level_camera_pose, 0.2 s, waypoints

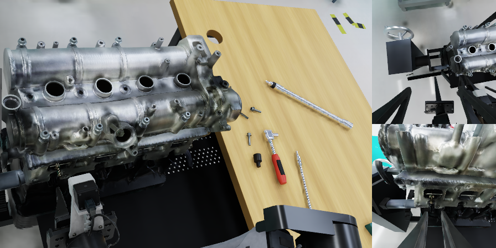R 53 647 254, -37 26 89, 92 -4 39, 27. L -124 433 247, -9 90 43, 97 -2 24, 92. Camera 740, 32 78 53, 93 -38 0
R513662314463526589592496539027 L469608312491590543597498524092

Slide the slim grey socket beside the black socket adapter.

R510660316462526589592498540026
